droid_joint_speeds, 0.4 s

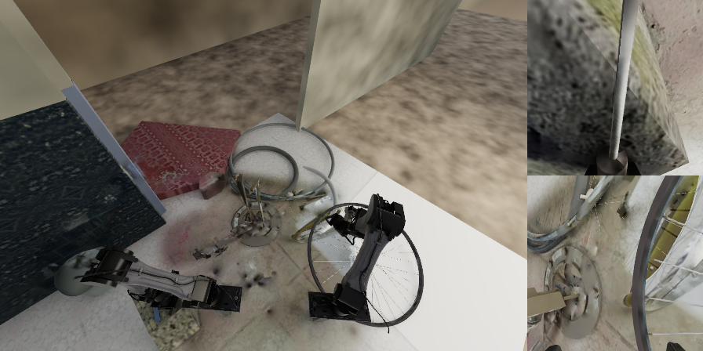R joints -24 136 52 21 -36 14, 397 -291 265, 57 39 -72, -29 -73 -62, 66. L joints 86 138 38 9 -7 84, -13 447 190, -13 -4 -99, 3 -100 3, 16. Camera -120 32 1276, 62 4 -78, 6 -100 0

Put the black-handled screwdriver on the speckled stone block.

[-0.01, 0.00, 0.01, -0.02, -0.01, -0.01, 0.28, 0.00, 0.00, 0.00, 0.00, 0.00, 0.00, 1.00]
